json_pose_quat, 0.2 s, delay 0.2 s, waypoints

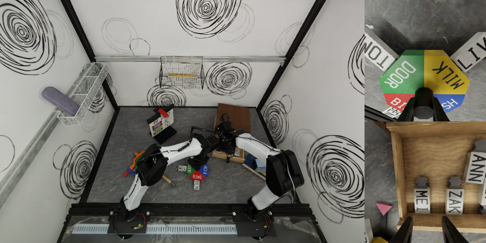R 325 -196 75, 27 0 -96, -24 -97 -7, 38. L 220 -40 68, -1 0 -100, 64 -77 0, 26. Camera -137 52 894, 64 -1 -77, 0 -100 1
{"right": {"position": [0.325, -0.196, 0.075], "rotation": [0.018, -0.982, 0.127, -0.137], "gripper": 0.038}, "left": {"position": [0.220, -0.040, 0.068], "rotation": [0.001, -0.941, -0.338, 0.004], "gripper": 0.026}}

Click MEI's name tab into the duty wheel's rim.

{"right": {"position": [0.334, -0.190, 0.083], "rotation": [0.036, -0.978, 0.129, -0.160], "gripper": 0.037}, "left": {"position": [0.221, -0.038, 0.070], "rotation": [0.001, -0.941, -0.337, 0.000], "gripper": 0.020}}
